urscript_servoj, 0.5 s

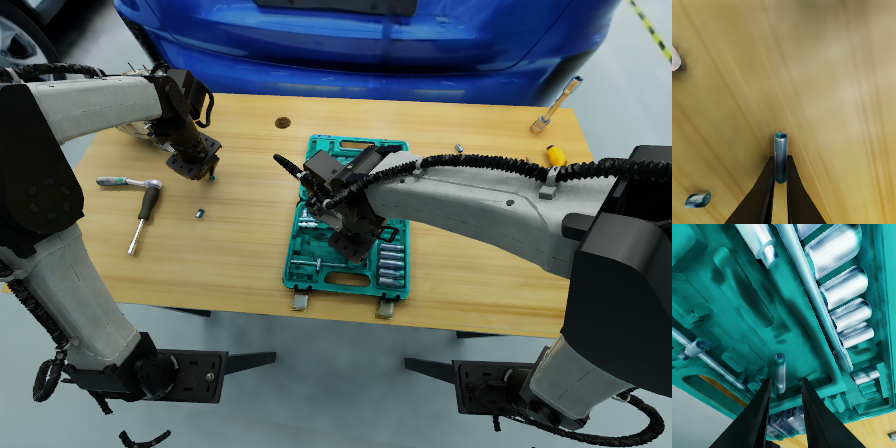R joints 50 116 82 -56 1 -6, 243 -31 30, 1 -2 -100, 83 -56 2, 31. L joints -1 125 90 -52 -10 -65, 425 331 14, 8 16 -98, 90 -43 0, 12. Camera 56 -3 548, 42 3 -91, 3 -100 -1
servoj([0.8648, 2.0213, 1.4256, -0.9797, 0.0197, -0.1114]) # right
rq_move(170) # right
servoj([-0.0143, 2.1735, 1.5774, -0.8991, -0.1663, -1.1396]) # left
rq_move(224) # left

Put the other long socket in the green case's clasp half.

servoj([0.8494, 2.0204, 1.4757, -1.0394, 0.0128, -0.1192]) # right
rq_move(168) # right
rq_move(237) # left
